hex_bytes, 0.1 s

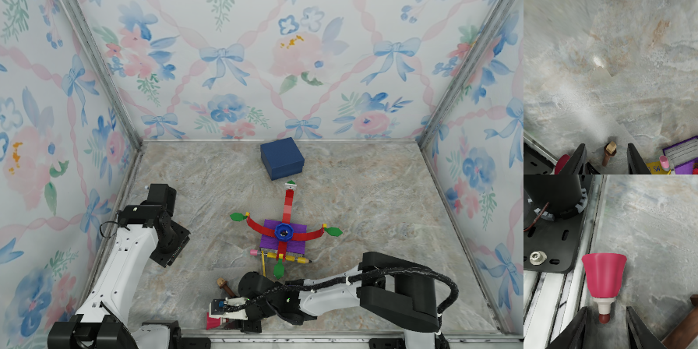R -91 868 198, -73 68 -8, -10 0 99, 36. L -228 757 338, 1 99 16, 52 -14 84, 38. Camera 881, 0 78 62, 100 0 0

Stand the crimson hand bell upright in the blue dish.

8008008008008008009C9800800800800800800950
